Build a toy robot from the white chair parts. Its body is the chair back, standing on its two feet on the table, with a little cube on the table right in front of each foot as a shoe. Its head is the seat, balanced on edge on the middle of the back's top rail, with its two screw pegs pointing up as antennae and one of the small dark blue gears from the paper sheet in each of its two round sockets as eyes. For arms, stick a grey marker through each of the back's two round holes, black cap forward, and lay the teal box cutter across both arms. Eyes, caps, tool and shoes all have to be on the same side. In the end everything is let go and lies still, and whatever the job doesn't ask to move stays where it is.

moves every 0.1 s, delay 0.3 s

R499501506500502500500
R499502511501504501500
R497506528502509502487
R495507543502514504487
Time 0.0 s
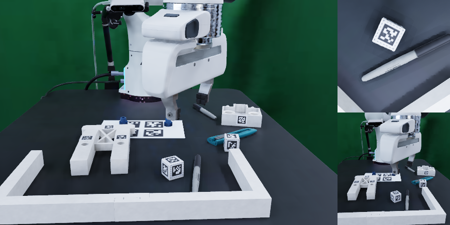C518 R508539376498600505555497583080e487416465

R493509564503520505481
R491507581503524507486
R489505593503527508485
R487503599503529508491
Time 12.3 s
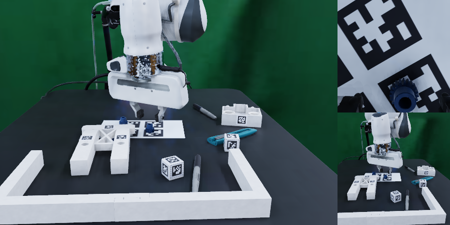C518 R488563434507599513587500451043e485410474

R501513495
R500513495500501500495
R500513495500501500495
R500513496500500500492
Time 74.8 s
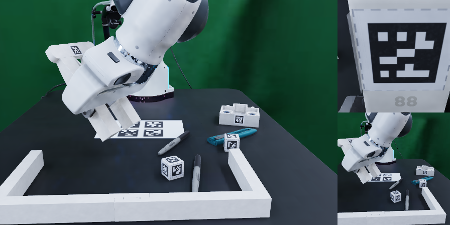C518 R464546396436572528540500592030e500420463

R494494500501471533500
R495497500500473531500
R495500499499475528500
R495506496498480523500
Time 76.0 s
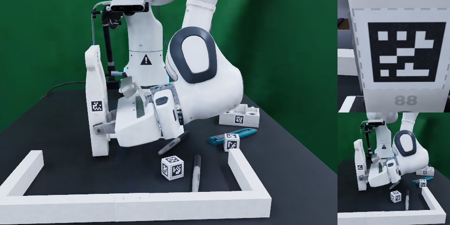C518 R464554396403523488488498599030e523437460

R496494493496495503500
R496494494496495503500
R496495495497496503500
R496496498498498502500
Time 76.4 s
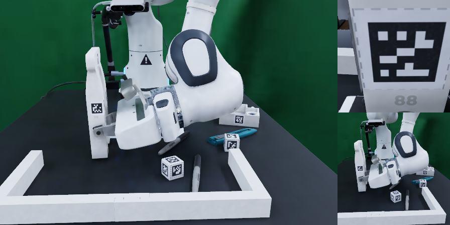C518 R464554396403523487487499599030e523437460

R497497500
R499498502
R500499502
R501499502
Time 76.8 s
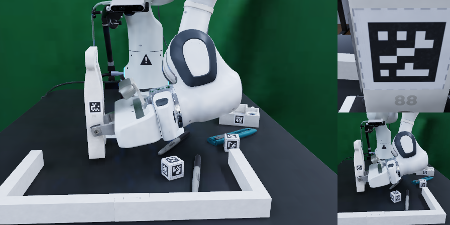C518 R463553394404521484484502599030e523438460

hold
hold
hold
hold
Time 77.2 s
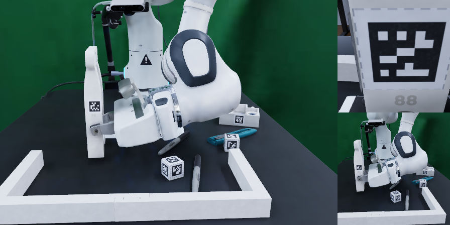C518 R463553394403520483483502599030e524438460

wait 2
R500501501
R500502501
R500503502
R500505503501500500500
R501506503
R501507503
R502508503502500499500
R503507503
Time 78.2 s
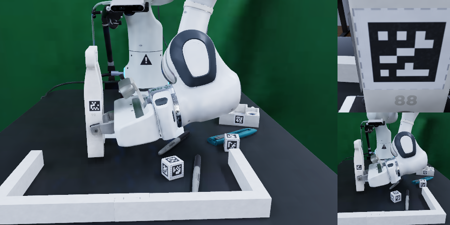C518 R463553395403520484484501599030e524438460

R503507502
R502506502
R502505501
R502505501
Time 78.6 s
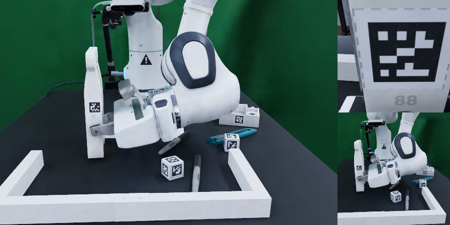C518 R463554395403520483483500599030e524438460

R502505501
R502505501
R501504500
R500503500
R499502500
hold
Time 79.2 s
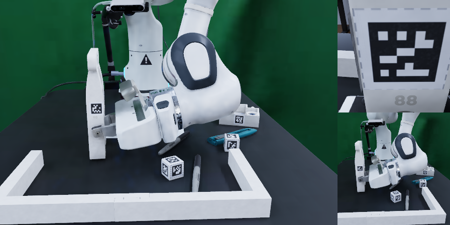C518 R464555396404520483483500598030e524438460

hold
hold
hold
hold
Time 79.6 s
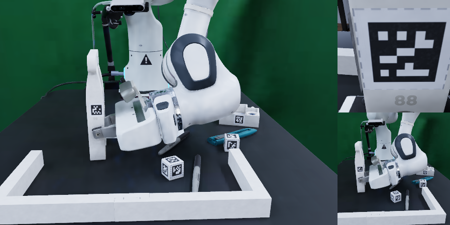C518 R463555396404520483483500599030e524439460

hold
R501500499500501500521
R501500499500501500521
R501500500500501500512
hold
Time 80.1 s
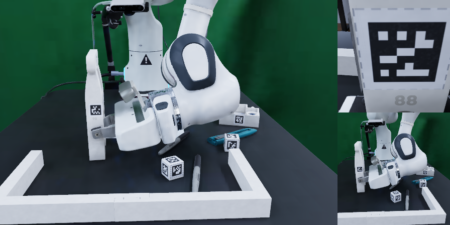C518 R463555396404521483483500599038e524439459

hold
hold
R502499500
R504498500
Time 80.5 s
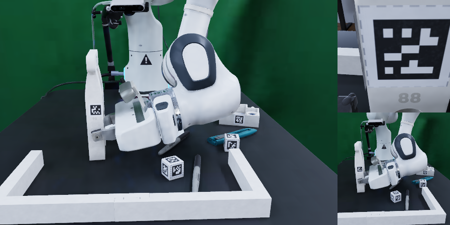C518 R464555396404521484484500599050e524439459

R509497501
R514495502
R521490504
R527485505
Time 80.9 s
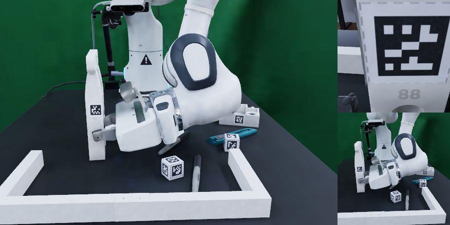C518 R464555396404521485484500599050e524439460

R531474506
R534464506500498499500
R538461503501496495500
R541461501503494490500
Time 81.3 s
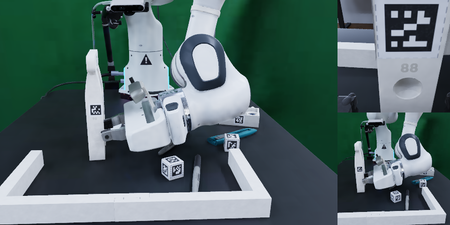C518 R470554396403520485484500599050e525437461

R547474496506490482500
R552487493508487477500
R558504487510483471506
R560517482512480468506
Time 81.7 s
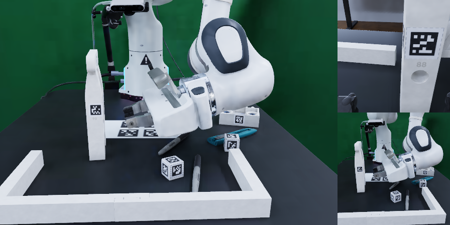C518 R483546393406526480479498598050e524432466

R553520482511481470505
R545519481509483474500
R532512485506487481500
R523507489504490487500
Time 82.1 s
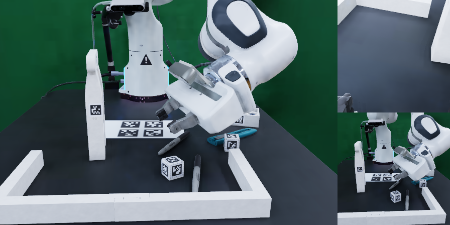C518 R502551388423556469461497592056e520426468

R513502495502493493500
R507500499501495496500
R504498501500496498500
R503498501500497499500
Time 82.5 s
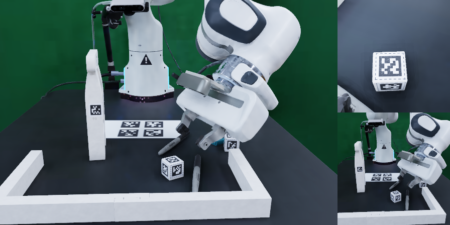C518 R510555383437569466452499588057e517426466

R502498501500497499500
R501498501500497500500
R500497501
R500497501
